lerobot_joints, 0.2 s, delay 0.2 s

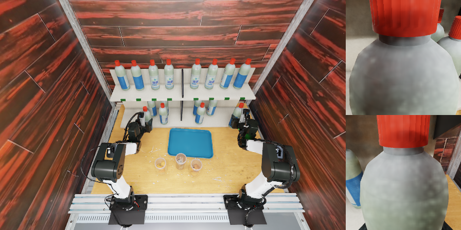R joints -9 97 41 44 -6 0, 472 -361 167, 98 -4 -21, -5 -100 -2, 57. L joints -5 99 39 49 10 0, 464 240 154, 95 -26 -20, -26 -97 4, 58. Camera -107 63 902, 63 1 -78, 0 -100 -1
{"right_j1.pos": -9.1, "right_j2.pos": 97.0, "right_j3.pos": 41.2, "right_j4.pos": 43.6, "right_j5.pos": -6.2, "right_j6.pos": 0.1, "right_grip.pos": 62, "left_j1.pos": -5.0, "left_j2.pos": 99.0, "left_j3.pos": 38.5, "left_j4.pos": 48.8, "left_j5.pos": 10.5, "left_j6.pos": -0.1, "left_grip.pos": 62}

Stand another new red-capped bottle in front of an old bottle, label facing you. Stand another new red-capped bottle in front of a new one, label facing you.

{"right_j1.pos": -7.6, "right_j2.pos": 93.0, "right_j3.pos": 42.3, "right_j4.pos": 42.5, "right_j5.pos": 0.0, "right_j6.pos": 0.3, "right_grip.pos": 50, "left_j1.pos": -4.9, "left_j2.pos": 95.0, "left_j3.pos": 41.1, "left_j4.pos": 47.2, "left_j5.pos": 14.4, "left_j6.pos": -0.1, "left_grip.pos": 50}
